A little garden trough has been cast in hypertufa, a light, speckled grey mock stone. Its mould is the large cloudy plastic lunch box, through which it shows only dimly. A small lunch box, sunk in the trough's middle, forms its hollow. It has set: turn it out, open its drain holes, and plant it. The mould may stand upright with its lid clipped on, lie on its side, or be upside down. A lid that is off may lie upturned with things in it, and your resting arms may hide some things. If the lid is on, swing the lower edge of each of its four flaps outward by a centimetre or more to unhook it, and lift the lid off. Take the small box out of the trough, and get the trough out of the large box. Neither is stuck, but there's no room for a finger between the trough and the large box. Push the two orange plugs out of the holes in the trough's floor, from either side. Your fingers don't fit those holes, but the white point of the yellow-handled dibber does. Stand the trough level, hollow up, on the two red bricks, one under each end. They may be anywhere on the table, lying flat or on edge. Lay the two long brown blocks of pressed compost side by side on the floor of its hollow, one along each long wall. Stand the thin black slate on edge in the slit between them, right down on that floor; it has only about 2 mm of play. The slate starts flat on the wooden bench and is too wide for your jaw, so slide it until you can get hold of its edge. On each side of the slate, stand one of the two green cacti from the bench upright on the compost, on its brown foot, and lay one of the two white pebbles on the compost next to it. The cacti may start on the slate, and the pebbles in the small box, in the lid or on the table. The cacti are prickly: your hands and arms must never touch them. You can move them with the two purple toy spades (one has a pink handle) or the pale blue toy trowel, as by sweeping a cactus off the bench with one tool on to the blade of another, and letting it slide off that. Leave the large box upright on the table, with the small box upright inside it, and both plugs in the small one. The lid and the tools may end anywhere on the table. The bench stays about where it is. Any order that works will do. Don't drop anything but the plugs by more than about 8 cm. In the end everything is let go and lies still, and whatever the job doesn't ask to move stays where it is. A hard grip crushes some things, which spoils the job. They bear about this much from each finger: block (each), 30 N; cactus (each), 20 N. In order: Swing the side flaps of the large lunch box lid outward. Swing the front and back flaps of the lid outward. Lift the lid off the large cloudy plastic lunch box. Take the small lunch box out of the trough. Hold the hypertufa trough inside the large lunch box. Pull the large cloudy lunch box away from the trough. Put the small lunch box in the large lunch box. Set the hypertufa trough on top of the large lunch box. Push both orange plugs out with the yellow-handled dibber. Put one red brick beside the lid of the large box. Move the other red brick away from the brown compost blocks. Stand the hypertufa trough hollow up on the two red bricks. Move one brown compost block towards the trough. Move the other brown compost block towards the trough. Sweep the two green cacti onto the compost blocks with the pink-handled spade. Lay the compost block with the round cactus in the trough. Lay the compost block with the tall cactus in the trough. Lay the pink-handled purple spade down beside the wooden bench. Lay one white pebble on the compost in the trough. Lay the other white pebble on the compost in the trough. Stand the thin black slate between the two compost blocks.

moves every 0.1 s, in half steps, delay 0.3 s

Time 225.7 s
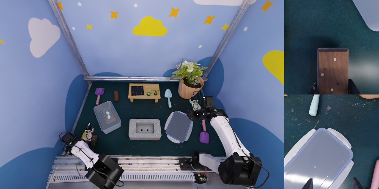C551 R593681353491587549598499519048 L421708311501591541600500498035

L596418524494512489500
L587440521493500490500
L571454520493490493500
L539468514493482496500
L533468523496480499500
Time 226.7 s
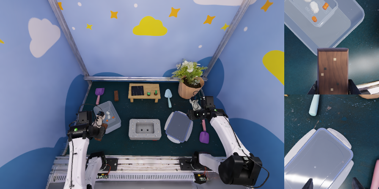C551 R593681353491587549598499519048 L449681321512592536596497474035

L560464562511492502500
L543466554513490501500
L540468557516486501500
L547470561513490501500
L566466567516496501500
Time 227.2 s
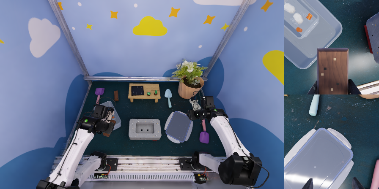C551 R593681353491587549598499519048 L459680327512594533596497473035

L551468559514494500500
L550472558516494498500
L554472559516494498500
L570474566514498500500
L557476556514498500500
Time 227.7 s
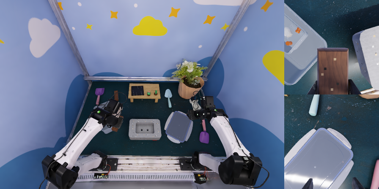C551 R593681353491587549598499519048 L470679335511594533596498472035

L556476558514498497500
L558478558514498497500
L573480566514500497500
L560482556513500498500
L560482556513500498500
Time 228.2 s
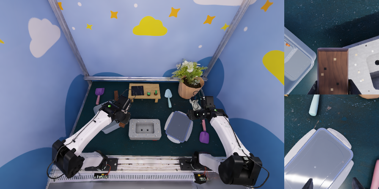C551 R593681353491587549598499519048 L481679341513594533595498469035

L563484559513500498500
L577486564513502498500
L560488553513500498500
L560490553513500498500
L561492555513500498500
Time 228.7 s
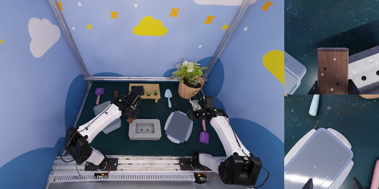C551 R593681353491587549598499519048 L494680350514594532593498464035

L577494564513502498500
L561494552513500498500
L560498550511502497500
L562498553511502497500
L577502561511504497500
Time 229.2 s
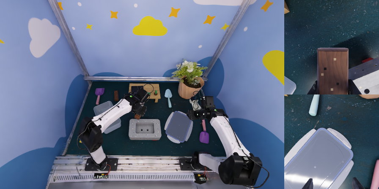C551 R593681353491587549598499519048 L507683357516593532592498460035

L564502549510502498500
L561508546510504498500
L562510548510504498500
L575516557510504498500
L561512546510504498500
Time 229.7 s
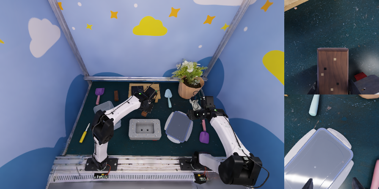C551 R593681353491587549598499519048 L519687365518593532590498457035

L559520542508506500500
L559522542508506500500
L571528550510508498500
L553524537507506501500
L551532534506506500500
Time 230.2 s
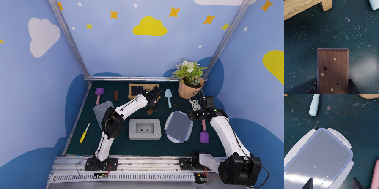C551 R593681353491587549598499519048 L529692372519592533589497455035

L553536537506504500500
L559544542507504498500
L546538530506504500500
L536542520
L533532520
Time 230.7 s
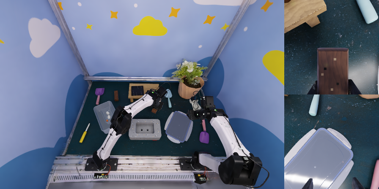C551 R593681353491587549598499519048 L540702380521592533588497452035

L535528524507502498500
L532524522508500497500
L525524518507500498500
L520520514507500498500
L517518514508500497500
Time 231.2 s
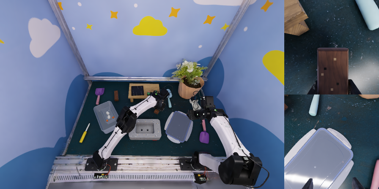C551 R593681353491587549598499519048 L544709381520593532587498451035

L516516512508500497500
L513514509507500498500
L512514508
L512512508506500500500
L510518507
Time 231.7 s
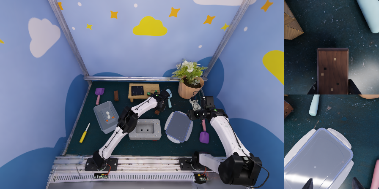C551 R593681353491587549598499519048 L545713382521592532587498451035

L509522505
L507524504
L507522504
L507518504504500501522
L507516504504500501522
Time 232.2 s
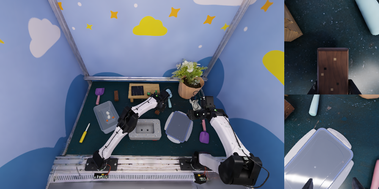C551 R593681353491587549598499519048 L546713383522592533587497451035

L506516503504500501513
L506514503
L503512503
L502508504
L497508503
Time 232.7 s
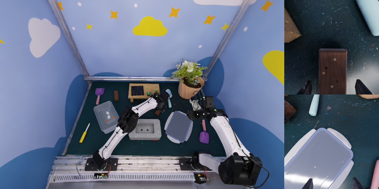C551 R593681353491587549598499519048 L546714383522591534587497450056

L497506503
L497502503
hold
hold
hold
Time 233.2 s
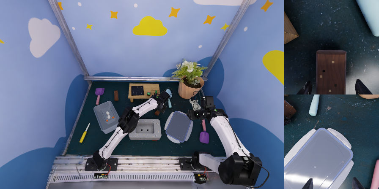C551 R593681353491587549598499519048 L547716383521591535587499450056

L499460499
L496424499
L480386495500492500500
L461368488500486500500
L422380484496478504500
L392374486494472503500
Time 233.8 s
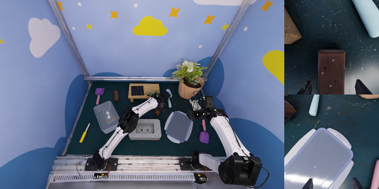C551 R593681353491587549598499519048 L547708384523590536587498451056

L413386493499478499500
L408402504503476497500
L408428507501478499500
L401444503499478501500
L424446508501482499500
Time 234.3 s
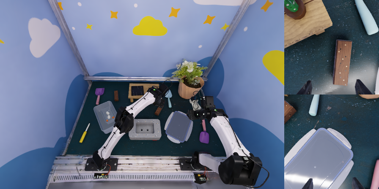C551 R593681353491587549598499519048 L536691383517591537591499460056

L420440512504482496500
L417440512504482496500
L404442514504480496500
L424442517505484494500
L424448517505484494500
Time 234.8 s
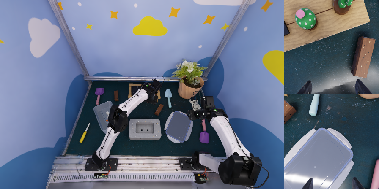C551 R593681353491587549598499519048 L521689384511593536595501469056

L423454518505486494500
L411458515505484494500
L425456515505486494500
L427456519507486493500
L430460522510488493500
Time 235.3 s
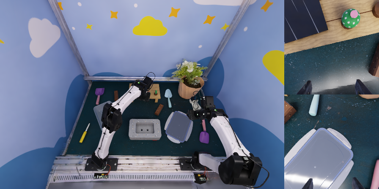C551 R593681353491587549598499519048 L504687389505593536598502481056

L420466521508486494500
L433464516507490493500
L433464522507488493500
L431468523507488493500
L423474526508488494500
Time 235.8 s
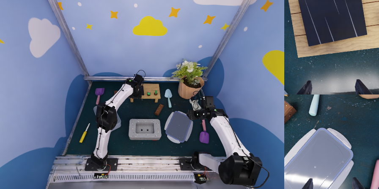C551 R593681353491587549598499519048 L491687394501593537599502490056

L436474519508490494500
L436478522508490494500
L437478526508488494500
L430482533508486494500
L440486526505488494500
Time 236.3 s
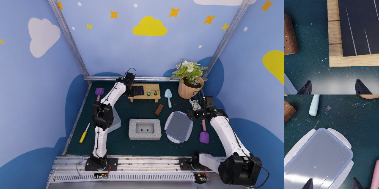C551 R593681353491587549598499519048 L477689399498593537600503499056

L442498530505488494500
L445510539504490496500
L439522544504488496500
L447516538504490496500
L449518540504490496500
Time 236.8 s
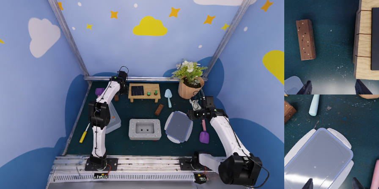C551 R593681353491587549598499519048 L465690405495592539600502507056

L455516545505490494500
L456520552507490496500
L457520542505490494500
L466520534504494496500
L477512528505498494500
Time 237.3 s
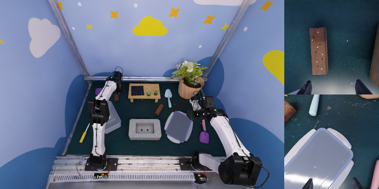C551 R593681353491587549598499519048 L455697412492592538599502515056

L484508526507500496500
L487506523507500496500
L486504520506500497500
L486506517504500496500
L486506517
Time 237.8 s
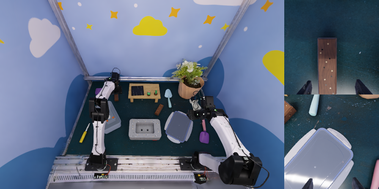C551 R593681353491587549598499519048 L450703416492592538598502517056

L486502517504498496500
L485500519504498496500
L488494516504500496500
L491490513504500496500
L493488510504500496500
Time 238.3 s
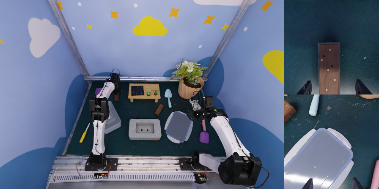C551 R593681353491587549598499519048 L449707418491592538598502517056

L495486509504500496500
L495488509504500496500
L495488509504498496500
L493488507504498496500
L496492504
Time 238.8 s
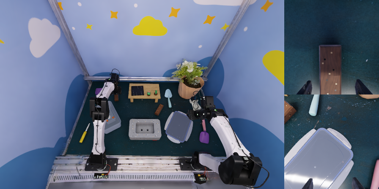C551 R593681353491587549598499519048 L448708419492592538599502517056

L499496501
L503496500
L503498500
hold
hold
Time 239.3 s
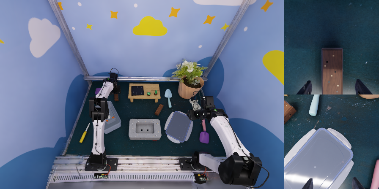C551 R593681353491587549598499519048 L447707420493592540598500517056

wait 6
L500514497
L498526496
L497536494
L498530496
L499520501
L500516503
L500520500
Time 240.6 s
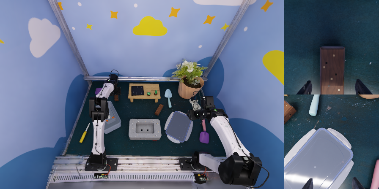C551 R593681353491587549598499519048 L447711419493592539598500518056

L499520499
L497522497
L497520497
L498516496
L498512496
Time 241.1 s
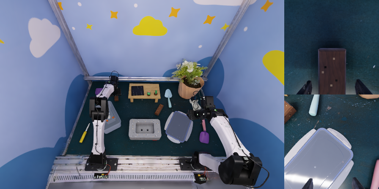C551 R593681353491587549598499519048 L447714420493591540598499518056

L498510496
L498510496
L497510494499500501495
L498510496499500501495
L498508496499500501492
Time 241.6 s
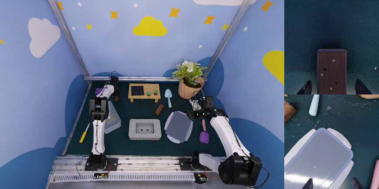C551 R593681353491587549598499519048 L447715420493591541598499518056

L499500499500500500492
L499498501500500500492
L499498499499500501492
L499498499499500501492
L499498499499500501492
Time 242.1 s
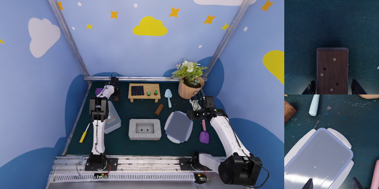C551 R593681353491587549598499519048 L447716419493591540598499518043

L499498499500500500493
L500498500500500500494
L500500500500500500495
L499498499500500500495
L499498499500500500506
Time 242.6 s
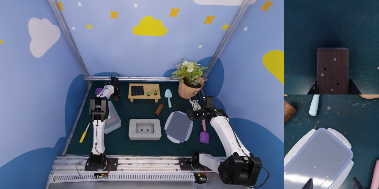C551 R593681353491587549598499519048 L447716419493591540598499518035

L500500500
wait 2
L499464499
L499430499
L505394494500496500500
L511368491504494501500
L530368465503488500500
L545372438503482500500
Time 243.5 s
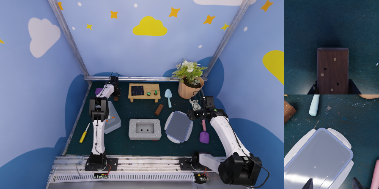C551 R593681353491587549598499519048 L447711419493592538598500518035

L566388427503482500500
L574406430506482500500
L567432431503482500500
L557454430500480500500
L553462432500478500500
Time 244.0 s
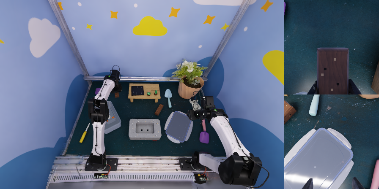C551 R593681353491587549598499519048 L456691411490591539597500525035

L556460432503478500500
L562458434506478500500
L563460436507478501500
L563464436507478501500
L562474437507478501500
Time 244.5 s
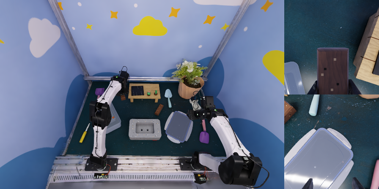C551 R593681353491587549598499519048 L469686398487593536594500534035

L560482439504478501500
L560486442504476501500
L562496446507476501500
L562506451506476503500
L561514456506478503500
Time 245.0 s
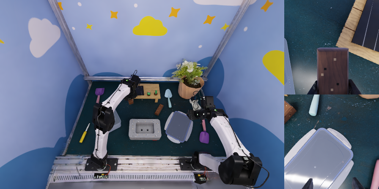C551 R593681353491587549598499519048 L484685387484592535591500542035

L557534469503476503500
L555554483502476504500
L552568491500476506500
L545572504502478504500
L540568516506480503500
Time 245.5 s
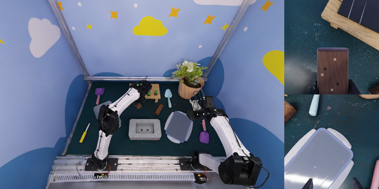C551 R593681353491587549598499519048 L499688379482592535586498551035

L535564524507480501500
L528560529509482503500
L522552526507486501500
L518544519506490503500
L513530515506494503500
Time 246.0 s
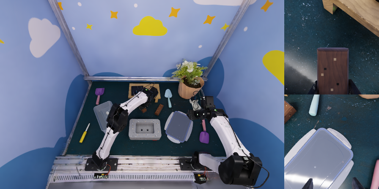C551 R593681353491587549598499519048 L506704381477592530579500561035

L510524512506496503500
L506522508506498503500
L504522504504498504500
L501526501503500506500
L497532497500500508500
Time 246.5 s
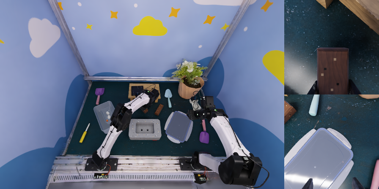C551 R593681353491587549598499519048 L509710384477592531577497564035

L496536493500500508500
L496534493500500508500
L496532493500500508500
L498522496500500508500
L498520496500500508500
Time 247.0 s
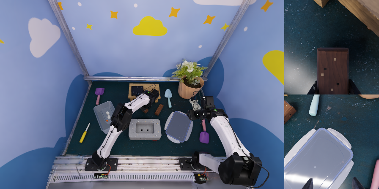C551 R593681353491587549598499519048 L509713384477592532577497564035

L497518494499500507522
L498516496499500507522
L498514496500500506513
L498514496500500506500
L500512494500500506500
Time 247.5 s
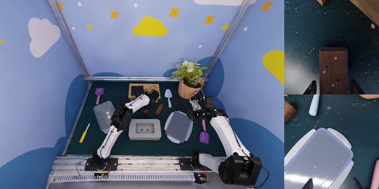C551 R593681353491587549598499519048 L509714385477592532576496564056

L498512493
L498510493
L496506496
L496504499
hold
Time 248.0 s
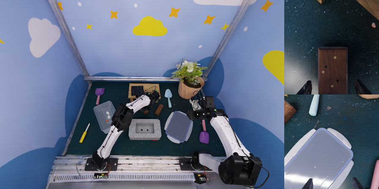C551 R593681353491587549598499519048 L509715384475591533577498564056

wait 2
R472508509501494501500 L497476500
R445516517503490503500 L496452502
R422524525506486503500 L496428502
R445524520503492503500 L499434504
R450520524504496501500 L485428505500504500500
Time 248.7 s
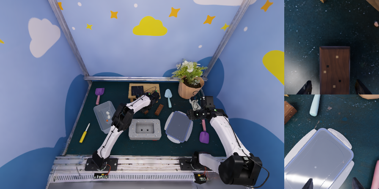C551 R590681354489586550597499522048 L509715384474591532577499564056

R444514530507496501500 L473422505500508503500
R425516533509490503500 L469402509503512503500
R444512527506494503500 L474408514506510500500
R447510527509496503500 L458400518508510497500
R440506532509496503500 L446392523508512497500
